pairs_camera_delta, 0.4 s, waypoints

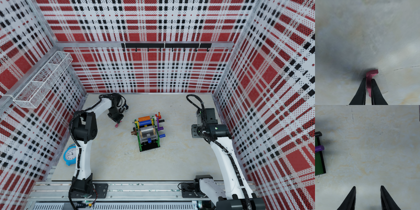R 223 146 761, -1 18 98, 100 -1 1, 38. L -294 124 1023, 2 63 77, 80 45 -39, 7. Camera 879, 0 -65 -76

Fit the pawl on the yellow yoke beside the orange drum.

R: position x=+0 y=+0 z=+0 rotation rx=-0.1 ry=+0.0 rz=+0.0 grip=+1 | L: position x=+3 y=-23 z=-21 rotation rx=+1.5 ry=+0.7 rz=-1.6 grip=-7
